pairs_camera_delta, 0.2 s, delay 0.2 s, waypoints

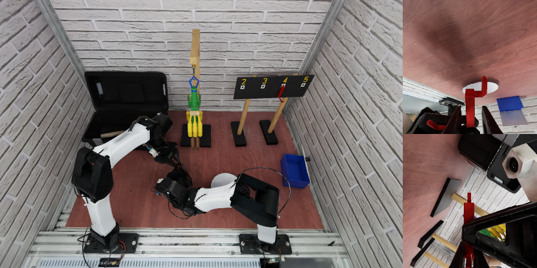R -94 139 859, -9 -60 80, -48 -67 -56, 11. L -114 131 873, 44 68 59, 44 -74 51, 25. Camera 904, 1 -62 -79

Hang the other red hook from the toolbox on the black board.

R: position x=+15 y=+12 z=-29 rotation rx=-1.1 ry=-2.8 rz=+4.4 grip=-11 | L: position x=-48 y=-73 z=+5 rotation rx=+13.3 ry=+9.5 rz=+11.5 grip=+1
